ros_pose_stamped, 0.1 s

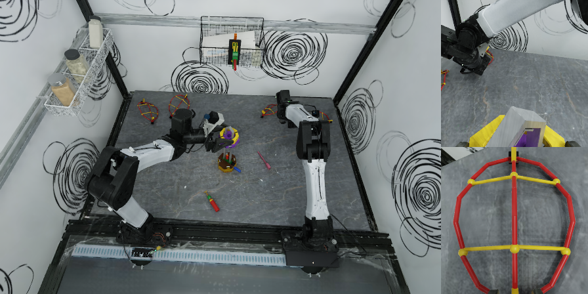R 569 -362 37, 35 -71 -61, -88 -4 -47, 24. L 321 10 229, 25 -95 -18, -97 -26 1, 66. Camera -197 24 930, 55 1 -84, 4 -100 1
right_pose: {position: {x: 0.5691, y: -0.3620, z: 0.0366}, orientation: {x: 0.579, y: -0.687, z: 0.427, w: 0.104}}
right_gripper: {position: 0.0245}
left_pose: {position: {x: 0.3213, y: 0.0101, z: 0.2286}, orientation: {x: 0.611, y: -0.467, z: 0.504, w: 0.393}}
left_gripper: {position: 0.0663}

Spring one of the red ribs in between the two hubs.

right_pose: {position: {x: 0.5709, y: -0.3598, z: 0.0317}, orientation: {x: 0.586, y: -0.685, z: 0.422, w: 0.097}}
right_gripper: {position: 0.0238}
left_gripper: {position: 0.0257}
